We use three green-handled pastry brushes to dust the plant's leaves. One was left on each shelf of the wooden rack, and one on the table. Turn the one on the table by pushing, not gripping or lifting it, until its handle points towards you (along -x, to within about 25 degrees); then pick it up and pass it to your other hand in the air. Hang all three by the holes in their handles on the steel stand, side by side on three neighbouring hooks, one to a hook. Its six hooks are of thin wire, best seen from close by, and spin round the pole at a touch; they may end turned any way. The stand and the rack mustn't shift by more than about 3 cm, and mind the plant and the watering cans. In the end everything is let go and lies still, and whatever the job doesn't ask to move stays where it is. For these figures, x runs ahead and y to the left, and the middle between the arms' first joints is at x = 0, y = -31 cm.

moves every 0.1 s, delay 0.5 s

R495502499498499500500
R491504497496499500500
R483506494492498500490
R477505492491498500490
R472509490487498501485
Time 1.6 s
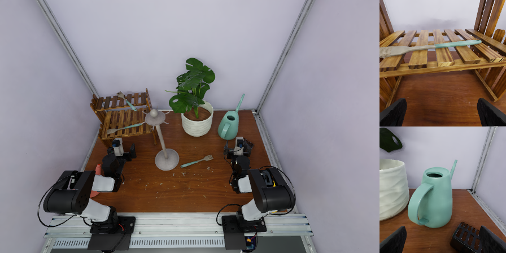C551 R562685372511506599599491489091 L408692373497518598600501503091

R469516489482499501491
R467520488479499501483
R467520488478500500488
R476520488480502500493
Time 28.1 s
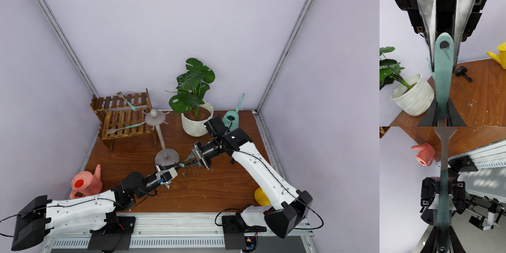C551 R491644319415548478548553430015 L491655324583498555549548428012

hold
R500500500499500500520
R500500500499500500520
R500500499499500500517
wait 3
R506500504
R512499508
R521499515
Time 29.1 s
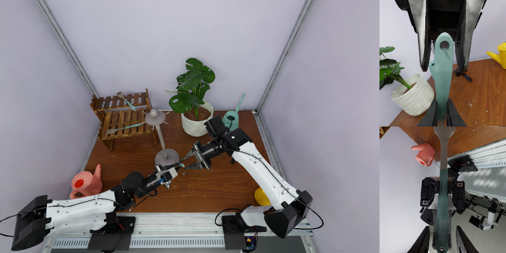C551 R492644318415548477548552430034 L491655324583499555549548428012

R528495520
R529493518503497502500 L496497501497495499490
R528493512503496502500 L491493501494490498490
R518493503502495502500 L485488503490484497490
R509494497501495503500 L481485505488480497490
R502493494501496503500 L477487508485476497490
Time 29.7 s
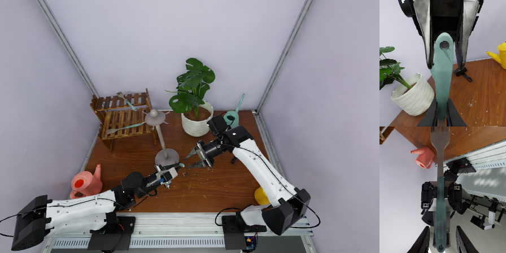C551 R498645325416549479547550427034 L491655324583499556549548427012

R501493496501498503500 L475494510483474499490
R500494499501499503500 L474499510482473500490
R500494500501499503500 L472500510482472501490
R500494500 L470500509483472501490
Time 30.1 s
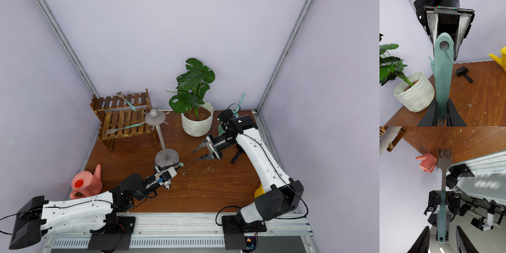C551 R504645328416550479549551429034 L489650323578498562557541429012

R500496501 L470500509483472501490
R500498501 L470503508483472502490
L470505507483473503490
L469506505483474504490
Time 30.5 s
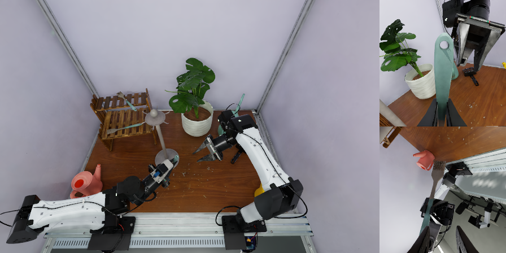C551 R504644326416549477549552430034 L484643324561505579576525440012

L468506504484475504490
L468507503485476505490
L468508502486477506490
L467508501487478507490
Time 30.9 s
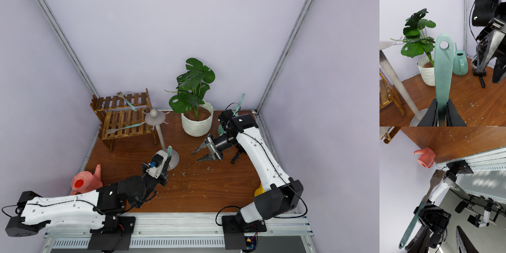C551 R504643326415548477549553431034 L480637325545514588588512454012

L466506500488478507490
L464506501489479507490
L464505502490481508490
L467507502493485509490
